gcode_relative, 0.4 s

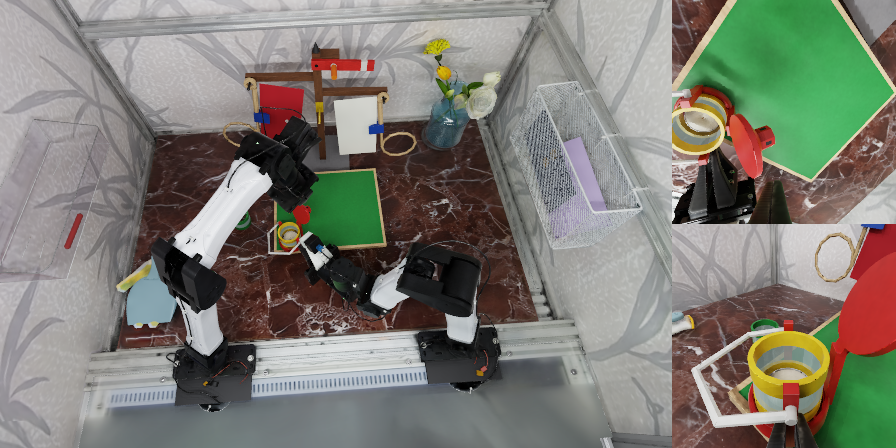R 253 75 111, 74 66 -16, 67 -75 1, 8. L 325 58 233, 20 -19 -96, 63 -73 27, 0. Camera -135 4 987, 45 -2 -89, -7 -100 -1

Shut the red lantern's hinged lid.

T1 G91 G1 X0.0 Y0.0 Z0.0 A0.0 B0.0 C0.0 S0.0
T2 G91 G1 X-3.5 Y4.9 Z-24.8 A2.0 B1.4 C0.2 S0.0
